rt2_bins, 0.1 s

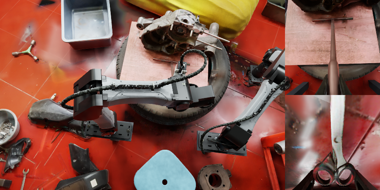R 404 -471 73, 1 1 -100, -100 0 -1, 67. L 164 -6 376, 59 2 -81, -4 -100 -5, 18. Camera -142 80 1066, 36 4 -93, 12 -99 0

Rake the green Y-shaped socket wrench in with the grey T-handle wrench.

0 128 128 128 128 128 128 84 128 128 128 128 128 128 220
